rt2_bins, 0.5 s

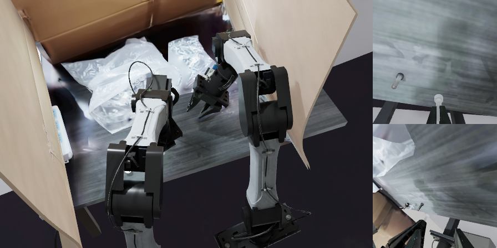R 348 -133 91, -4 60 -80, -57 -67 -48, 36. L 292 -10 63, 3 -4 -100, 14 -99 5, 5. Camera -188 130 1048, 46 -20 -86, -41 -91 0

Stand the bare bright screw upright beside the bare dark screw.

0 128 127 128 122 128 127 154 128 130 118 128 127 128 255
